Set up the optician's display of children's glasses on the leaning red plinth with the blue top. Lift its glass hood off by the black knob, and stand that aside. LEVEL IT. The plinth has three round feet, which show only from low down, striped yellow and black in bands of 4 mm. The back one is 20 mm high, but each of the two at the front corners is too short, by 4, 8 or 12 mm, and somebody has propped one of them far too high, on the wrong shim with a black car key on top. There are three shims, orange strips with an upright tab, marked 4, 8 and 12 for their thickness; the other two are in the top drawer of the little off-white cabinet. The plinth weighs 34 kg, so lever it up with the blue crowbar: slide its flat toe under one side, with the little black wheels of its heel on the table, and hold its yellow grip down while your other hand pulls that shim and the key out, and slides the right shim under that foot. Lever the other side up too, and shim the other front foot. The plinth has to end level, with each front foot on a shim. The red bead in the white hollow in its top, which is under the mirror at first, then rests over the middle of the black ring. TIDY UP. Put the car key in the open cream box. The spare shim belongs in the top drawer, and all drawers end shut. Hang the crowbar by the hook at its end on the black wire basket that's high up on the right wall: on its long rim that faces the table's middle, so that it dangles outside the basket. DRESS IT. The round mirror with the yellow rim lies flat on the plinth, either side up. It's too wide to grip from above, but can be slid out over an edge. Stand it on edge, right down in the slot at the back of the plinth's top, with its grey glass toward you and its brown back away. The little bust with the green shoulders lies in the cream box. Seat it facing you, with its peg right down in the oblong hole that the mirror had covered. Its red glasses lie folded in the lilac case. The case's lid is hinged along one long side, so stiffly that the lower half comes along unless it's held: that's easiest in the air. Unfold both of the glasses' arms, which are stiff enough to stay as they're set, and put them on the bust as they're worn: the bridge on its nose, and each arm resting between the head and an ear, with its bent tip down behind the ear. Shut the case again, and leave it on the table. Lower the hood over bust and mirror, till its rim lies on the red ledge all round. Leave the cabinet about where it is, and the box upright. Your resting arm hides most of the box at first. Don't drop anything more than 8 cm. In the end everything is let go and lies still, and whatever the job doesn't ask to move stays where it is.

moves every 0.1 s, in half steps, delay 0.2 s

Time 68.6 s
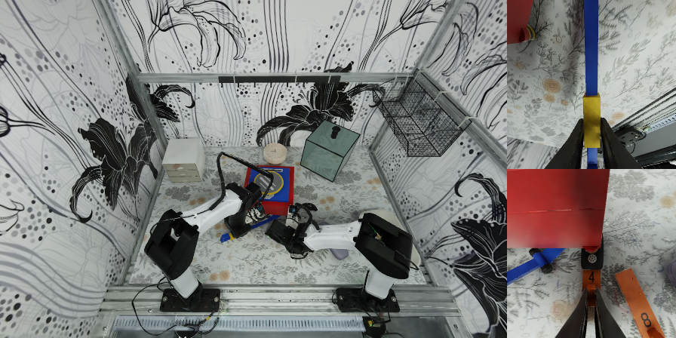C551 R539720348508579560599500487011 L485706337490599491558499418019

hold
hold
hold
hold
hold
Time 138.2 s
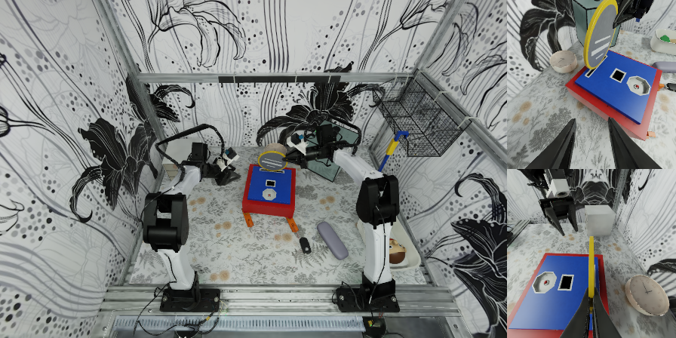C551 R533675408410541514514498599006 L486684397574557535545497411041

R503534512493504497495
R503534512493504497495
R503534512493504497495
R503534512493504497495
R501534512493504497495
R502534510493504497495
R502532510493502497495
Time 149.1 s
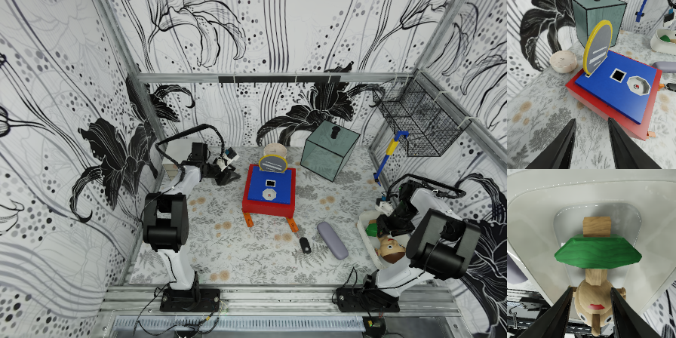C551 R630708337498599486600503508055 L486684397574557535545497411041

R507536525516494501500
R507516525514494499500
R507502523512494499500
R504498520510494500500
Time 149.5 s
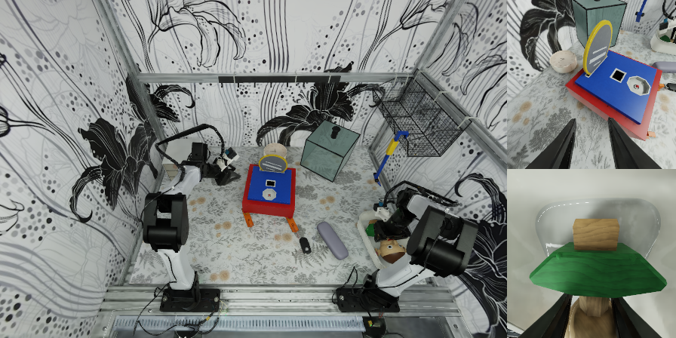C551 R631718337497599489599504509055 L486684397574557535545497411041

R501498516508496500500
R501498514508496500500
R501498512506498501464
R500498508504498501464
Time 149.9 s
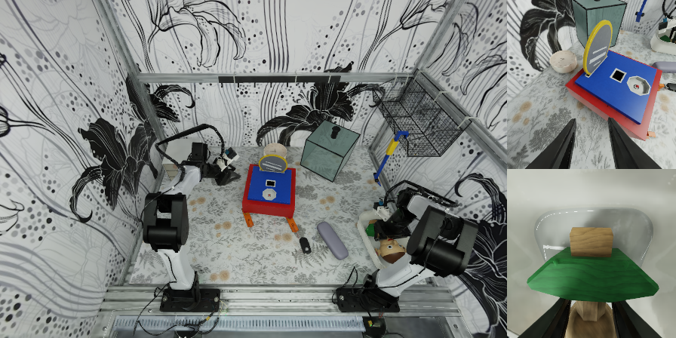C551 R631718338498600492599503510055 L486684397574557535545497411041

R501498504502498500480
R500498502502500500486
R500498502500500500486
R500498502500500500486
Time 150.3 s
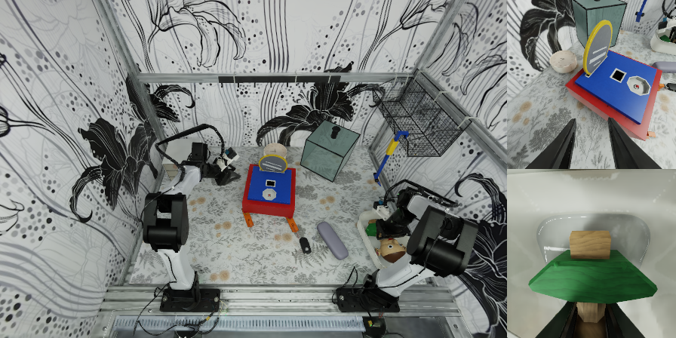C551 R631718339497600494599503511035 L486684397574557535545497411041

R500482502 L505496495497498497515
R500466502 L508494488494496491515
R500432502 L520486469485488477510
R500400502 L530478449474482465500
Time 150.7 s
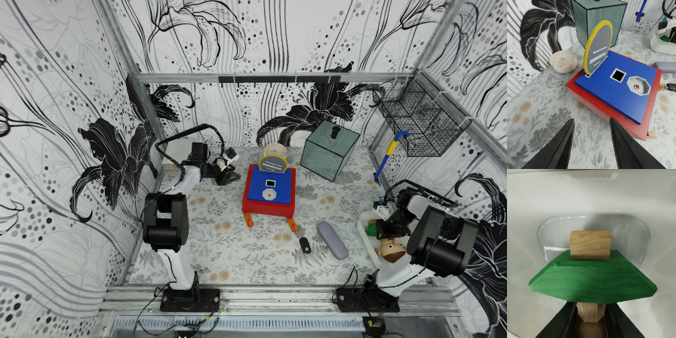C551 R631718339497600493599504512035 L486684397574557535545497411050

R500378500 L545460431467476450500
R496372493 L558444428463472440500
R481392490506490499490 L564440425459468433500
R469412490510480500490 L563438429458466429500
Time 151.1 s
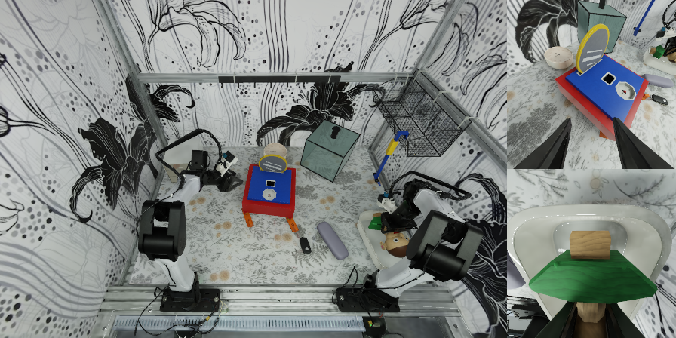C551 R632705342498600496599502512035 L489684388578551536553478418055

R460436494518472498490 L559438432456464428500
R457450509526464497490 L556434437456464428500
R459460521533460493490 L553432442456462428500
R458470521535460492490 L549432444458458429500
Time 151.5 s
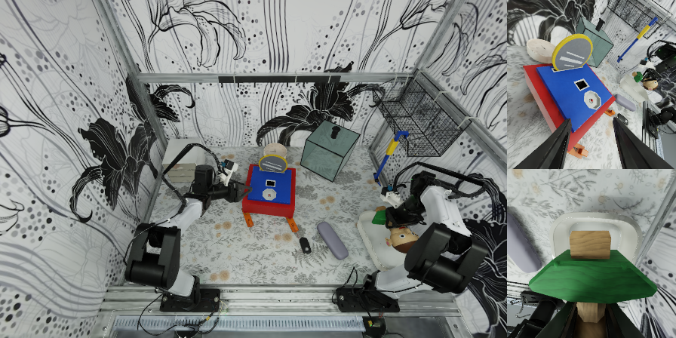C551 R630693341499600503598500520035 L499679374585535540553445435055

R461474527537458492490 L546434445456456428500
R462472533539458492490 L542434446456454428500
R463470539541458491490 L536434449453450426500
R464470541543458491490 L533440452452448427500
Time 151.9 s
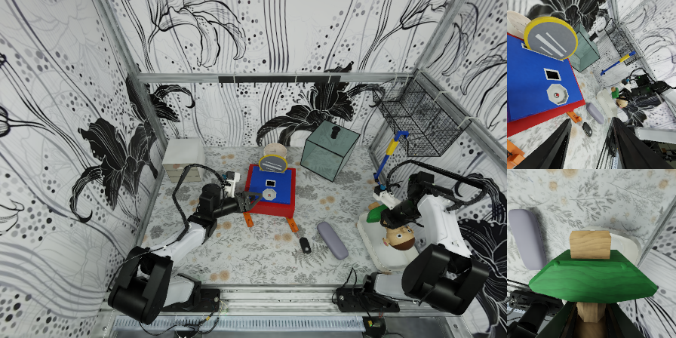C551 R623689343499598518592494538035 L509672360587518546539418459055

R464468541543458491490 L522448460452448430500
R464466542545458490490 L513458473454448436500
R463464545545458490490 L496470493463454451500
R461462545547456492490 L487480505472460463500
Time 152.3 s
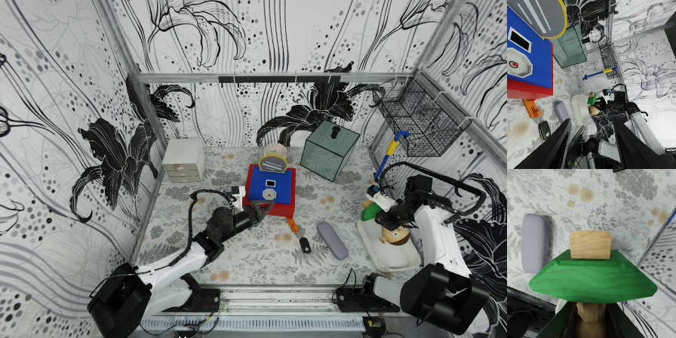C551 R618687345497594533583484554035 L519664347583503556515403483055

R459460546547456492490 L479490517482468475500
R457458546549456491490 L479494517490476484500
R453456547551458491490 L483496514496484491500
R449454548551458491490 L488498509499490494500
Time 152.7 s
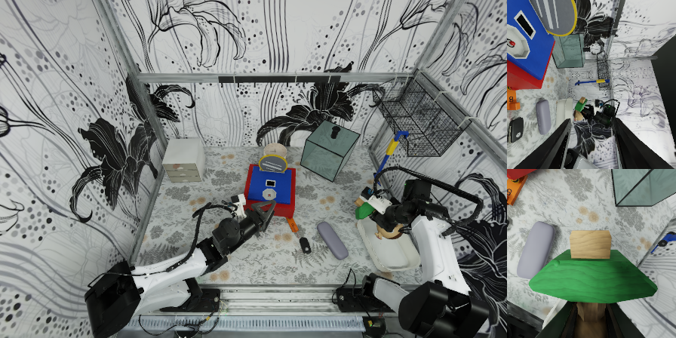C551 R613685348492588546572473564035 L520661345575500566502400498055

R441450549556456492490 L491498506499494496500
R435446551560454491490 L493498504501494496500
R417440553566450492490 L494498501
R401432554574448490490 L496498501
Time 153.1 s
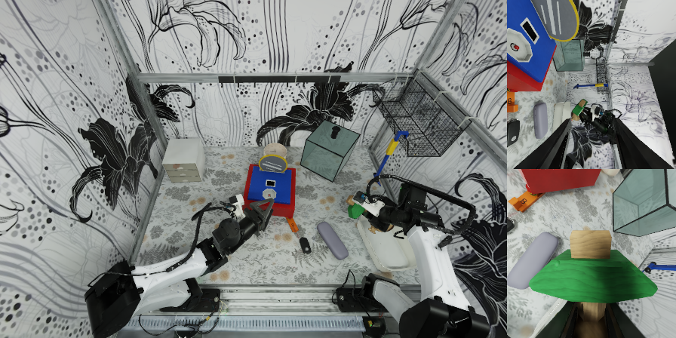C551 R604683352482578560555457572035 L518661347571499570499400500055

R385424557580446491490
R380418559584448492490
R378410561587450496490
R378404561589452497490
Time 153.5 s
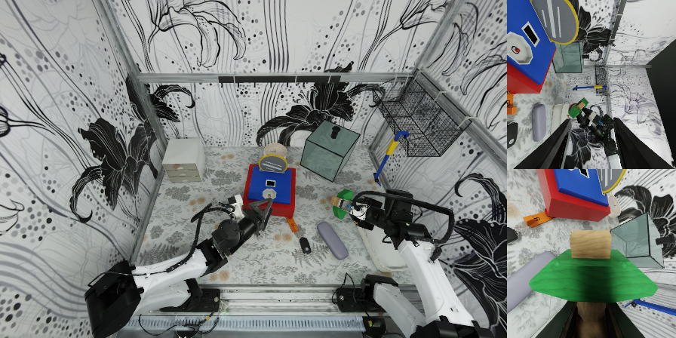C551 R589681355466562570533438571035 L518661347570497572497400499055

R378396559594454498490
R375392557594454500490
R375386555597454502490
R376378551599452503490
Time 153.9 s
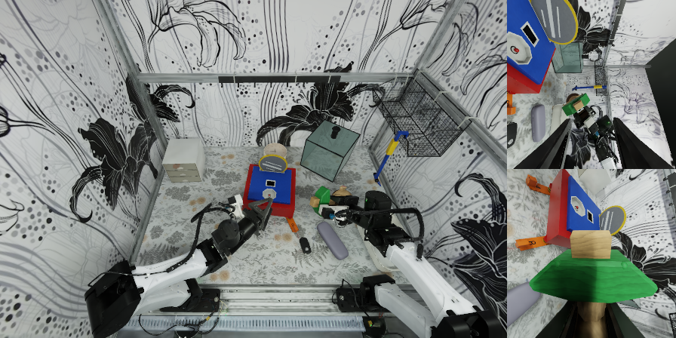C551 R571680360449545573515421559035 L518660347570497572497400499055

R384376543597456506490
R393374533594458509490
R417376524582468511490
R436374518572476513490
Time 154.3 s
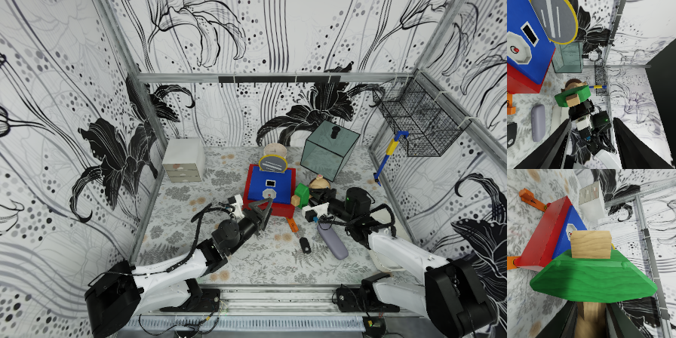C551 R551678367429525566498406534035 L518660347570497572497400499055

R462378512558486514490
R477392507546492515490
R487410505535496513490
R489422504529496512490
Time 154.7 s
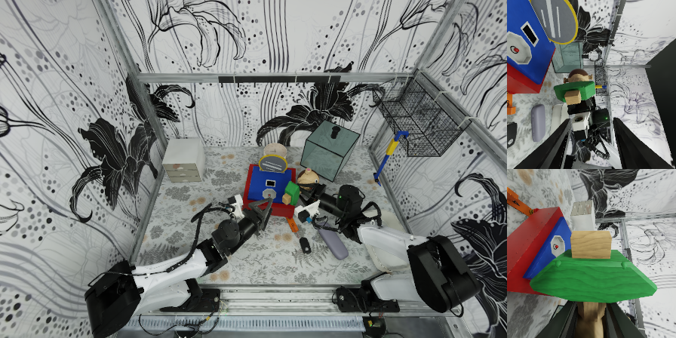C551 R542672370421512561495401514035 L518660347570497572497400499055

R491428504527498511490
R491428506525498511490
R493434506523500511490
R495450503519500510490
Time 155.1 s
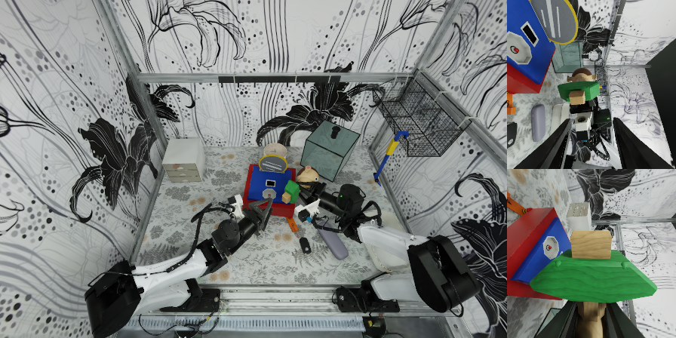C551 R542670370420510560496401511035 L518660347570497572497400499055

R498468500514500507490
R500482502507502505490
R502492502
hold
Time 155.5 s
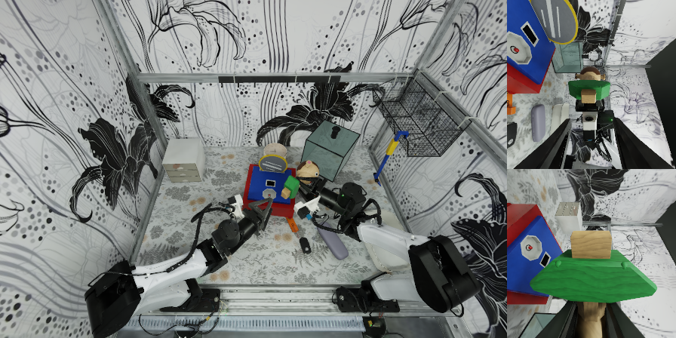C551 R540662370420500559500400500035 L518660347570497572497400499055

hold
hold
R500504500
hold
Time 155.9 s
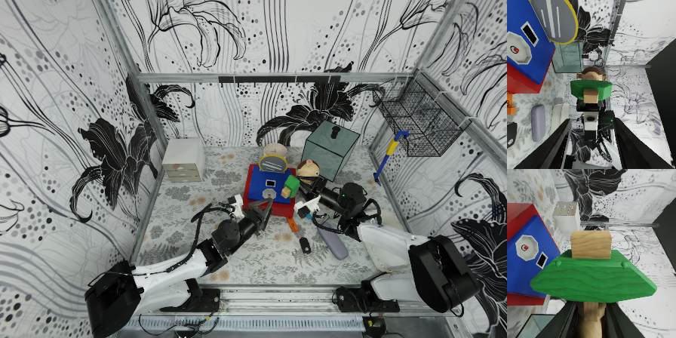C551 R540661370420499559501400499035 L518660347570497572497400499055

R502504500
R502504502
R502504502
R502504502
R502504500
L513502512
L525502523
L540498534
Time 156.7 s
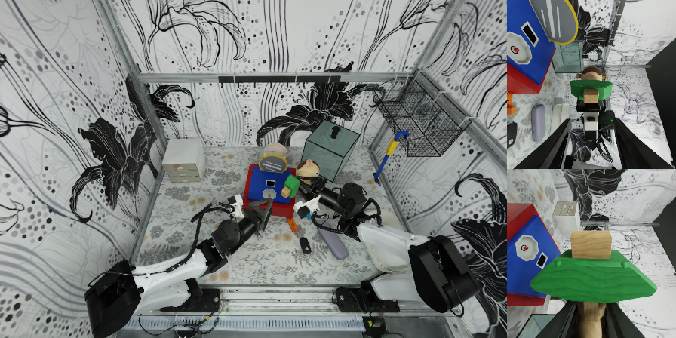C551 R540661370420499560501400499035 L518661347570497572497400499055

L546476541505500497500
L535458529508502490500
L531456528510500490500
L524464528509500492500
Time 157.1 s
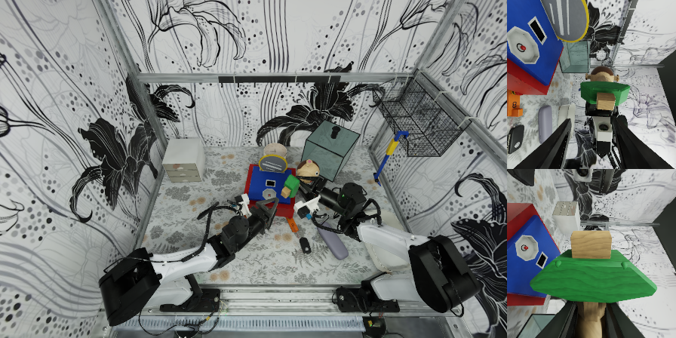C551 R540661370420499560501400499035 L523666350570504571503400503055

L527470531509500492500
L522470526507500492500
L519468522509500492500
L517468521509500492500
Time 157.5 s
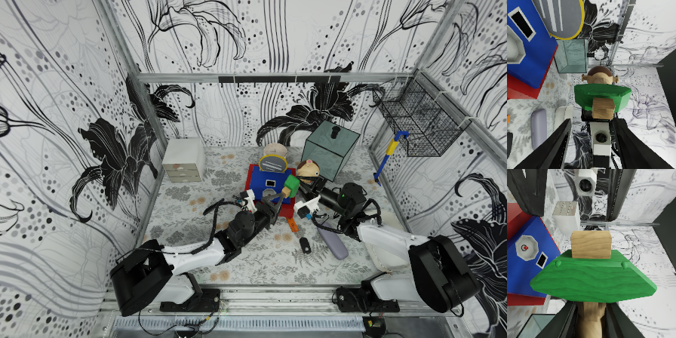C551 R540661370420499560501400499035 L527665354570502571502400502055

L517470521507500494500
L517472521507500494500
R497500497 L519472521507500494500
R497500497 L514476519505500495500
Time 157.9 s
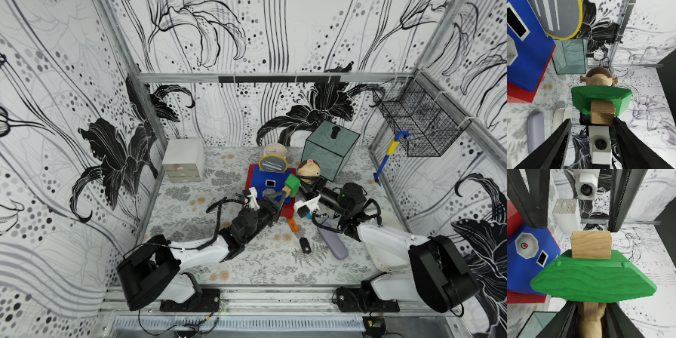C551 R541662371421499561501400500035 L530665356570501571501400501055

R497498497 L509478514505500495500
L504476511505500495500
L504476509505498495500
L503476512505498495500
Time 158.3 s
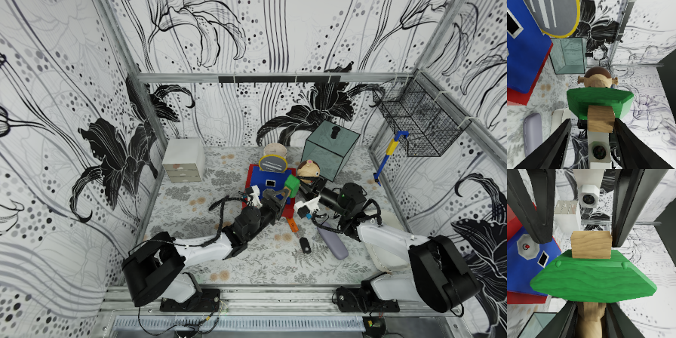C551 R541662371420499560501400500035 L532664358570501571501400501055

L503478512505498495500
L502482510505500495500
L499490506503500497463
L500494502502500500463
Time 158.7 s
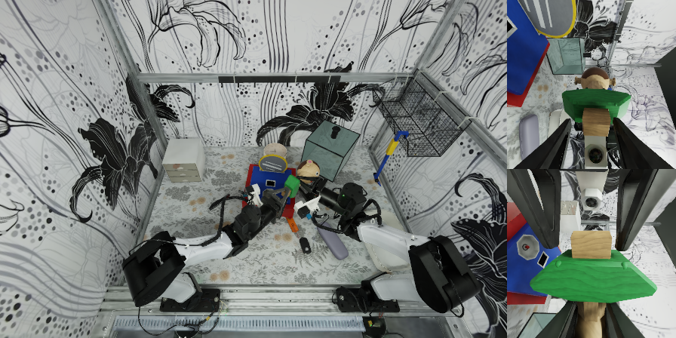C551 R541662371420499560501400500035 L532662359570499571500400499055

L502496500502500500479
L502498498500500500487
L502498498500500500487
L502498500500500500487
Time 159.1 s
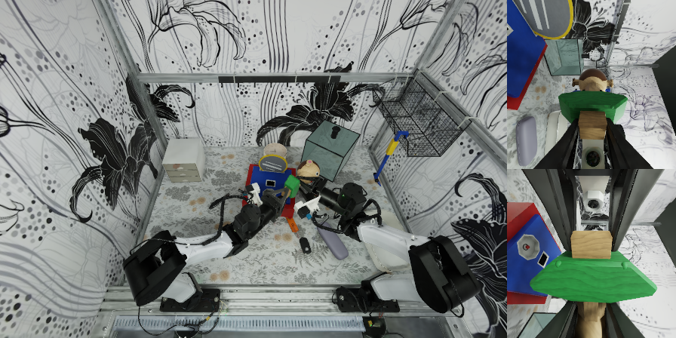C551 R541662371420499560501400500035 L532661359570498571499400498032

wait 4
R500500500500500500523
R500500500500498500523
R498500500500498500517
R498506500 L500488498
R498508502 L500488498
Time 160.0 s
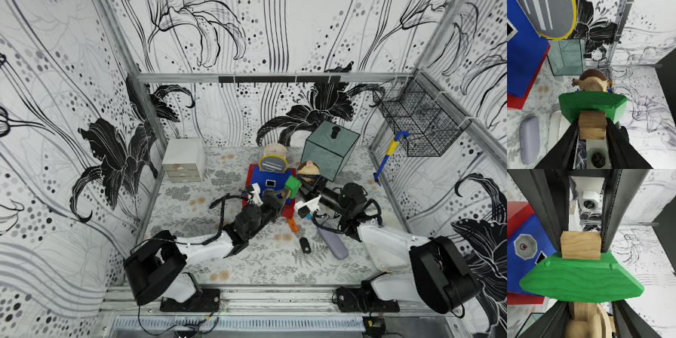C551 R541661371420498560501400499055 L532663359570500571501400499032

R498506502 L500488498
R512508491 L498488500
R527508482 L498490498
R547508463 L500490498
R567510449 L500490498
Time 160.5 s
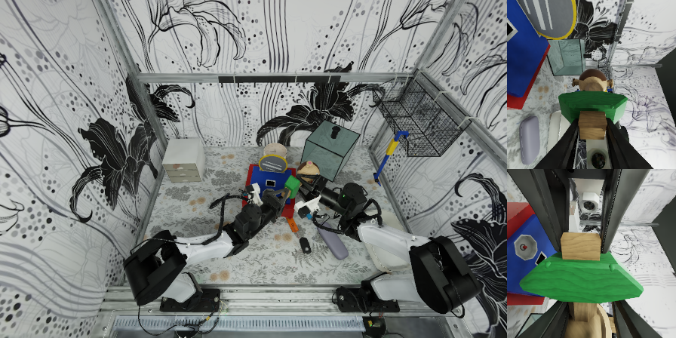C551 R541661370420498560501400499055 L532663359570500571501400499032

R565512451483500508500 L496494501
R556520457466500515500 L497494503
R529536475433496533500 L496496501
R516546488410496548500 L498496500
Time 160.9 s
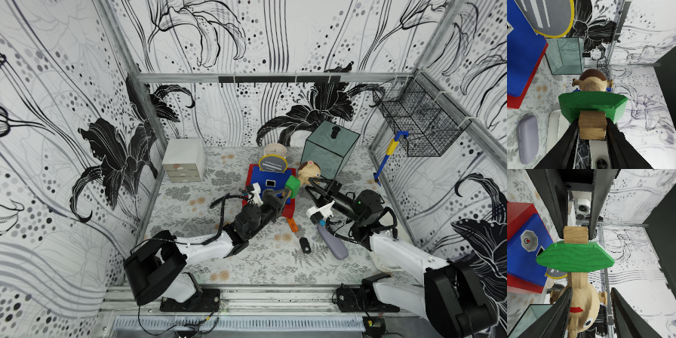C551 R550657363420493560505400495055 L533662359571499571500400499032

R506546499394494559500 L498496500
R507544503389496567500 L498496500
R507540505386498569500 L498496498
R507540505384500572500 L498496498
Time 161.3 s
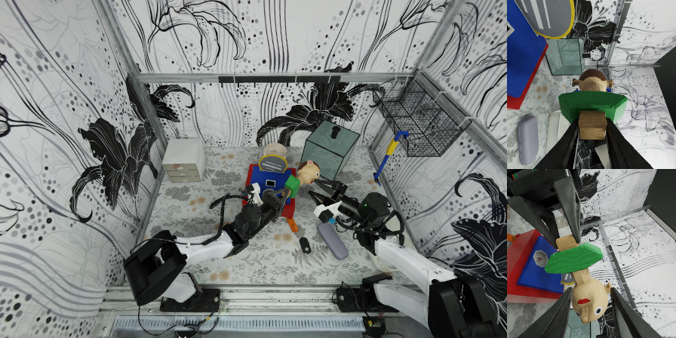C551 R552657360419494558526407527055 L532662359570499571500400499032

R507538505384500572500 L500496498
R507538505385500574500 L500496498
R505534505387500573500 L500496498
R505534505389502575500 L498496500
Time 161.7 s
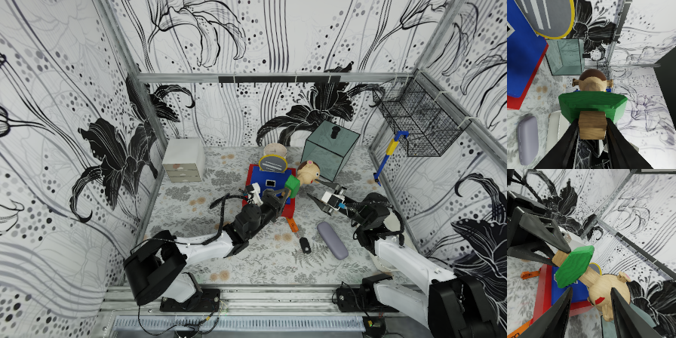C551 R552658360419495558550444566055 L532662359570499571500400499032

R506530507390504577500
R505530505392504576500
R505526505392506578500
R506524507394506578500
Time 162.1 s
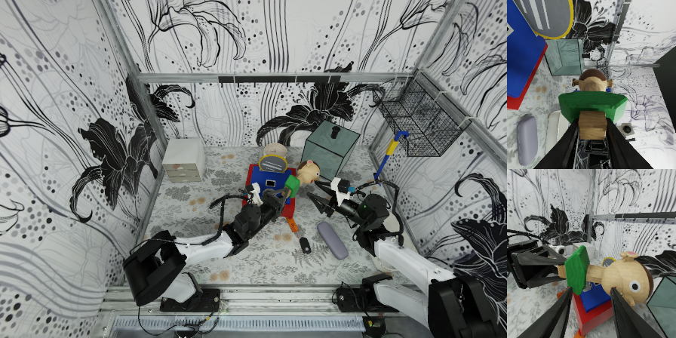C551 R552659360419496559559502581055 L532661359570499571500400499032

R506522507396508579500
R505518505398510579500
R505518505398510579500
R507516505398512579500
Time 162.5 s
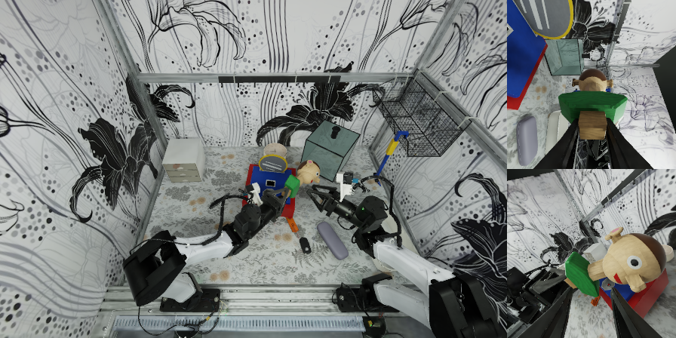C551 R551660359421496561548559565055 L532661359570499571499400499032

R510522508403512574500
R510530508408512567500
R510534510425510551500
R510534508440510537500
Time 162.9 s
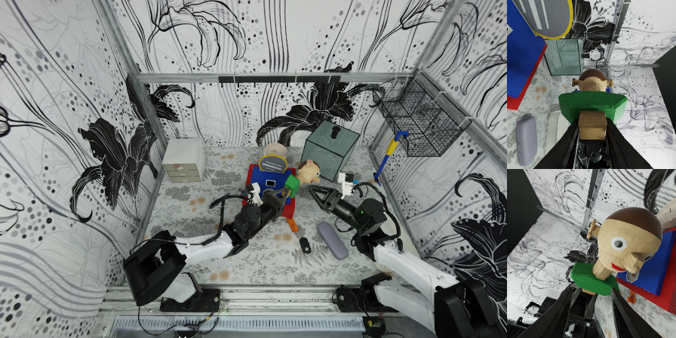C551 R550658359424494564519593531055 L532661359570498571499400498032

R510532508459508521500
R508530507475508509500
R508528507484508503500
R508526507489508498500
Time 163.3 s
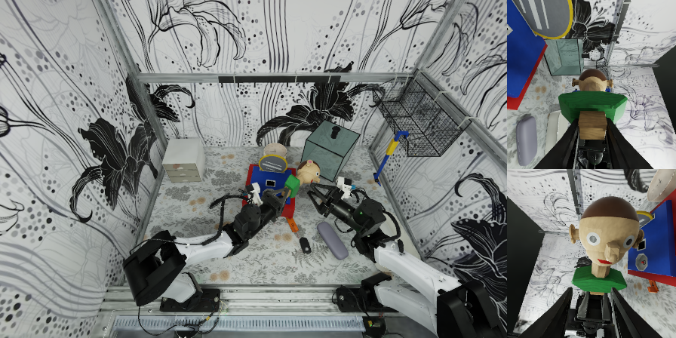C551 R550658359425496566501600508055 L532661359570498571499400498032

R507526505491506498500
R507526505491506496500
R507524503493506497500
R505518503495504497500
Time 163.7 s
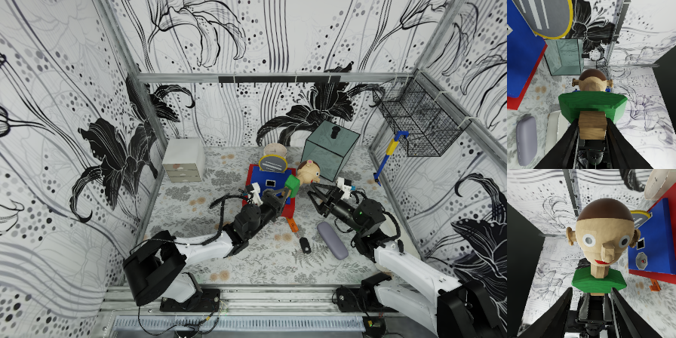C551 R551659359426497568499600503055 L532661359570498571499400498032

R502510502
hold
hold
hold
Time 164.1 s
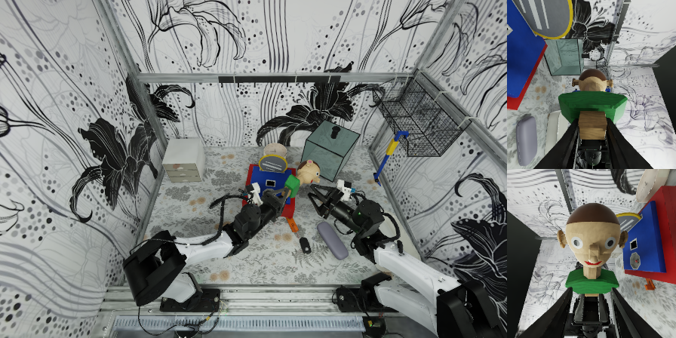C551 R552662360428500569500600500055 L532661359570498571499400498032

R486500513
R473500526
R463496537504500501500
R465478538509500504500
R473456536518502508500
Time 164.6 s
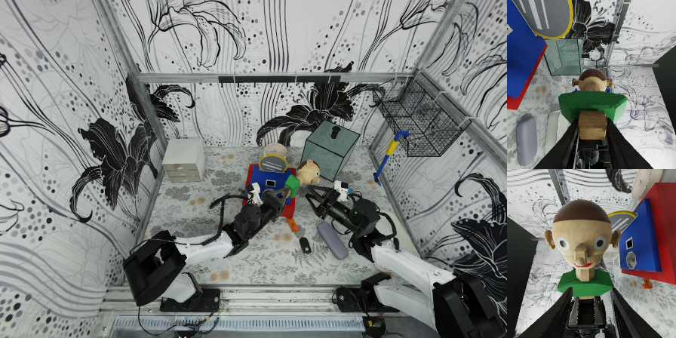C551 R549666361427504568502600496055 L532661359570498571499400498032

R482452528518502508500
R483456524516502507500
R484458522514500507500
R484462522511500506500
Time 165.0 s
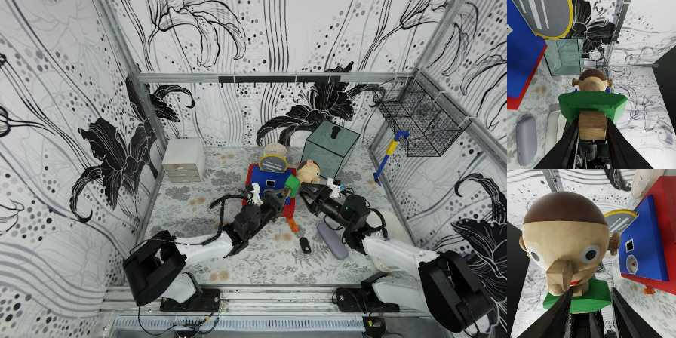C551 R545667365427504568502600496055 L532661359570498571499400498032

R484468522511500506500
R484470520509500506500
R482472520509500506500
R487474515509500504500 L503502497
